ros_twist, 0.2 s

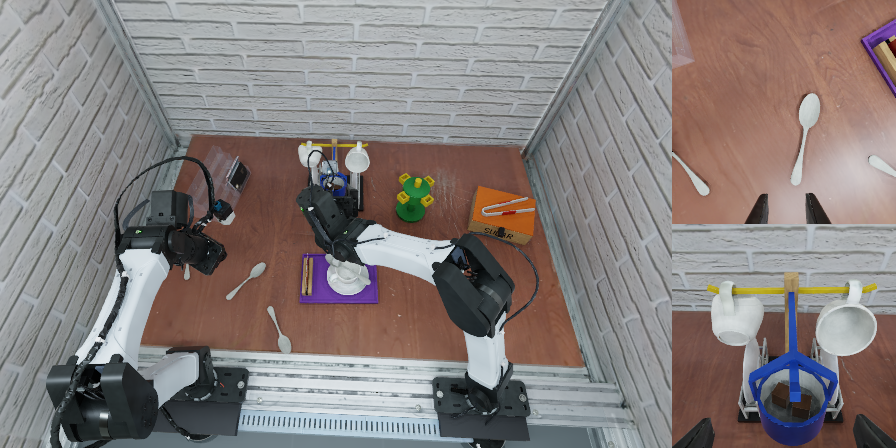R 416 40 202, 93 4 -35, 4 -100 -1, 82. L 249 286 167, 41 -20 -89, -48 -88 -2, 22. Camera -150 -5 932, 54 3 -84, 4 -100 -1

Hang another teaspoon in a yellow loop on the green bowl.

right_twist: {linear: {x: -0.068, y: -0.127, z: 0.020}, angular: {x: -0.05, y: 0.14, z: 0.15}}
right_gripper: {position: 0.083}
left_twist: {linear: {x: 0.001, y: -0.055, z: -0.235}, angular: {x: 0.24, y: 0.57, z: -0.36}}
left_gripper: {position: 0.023}
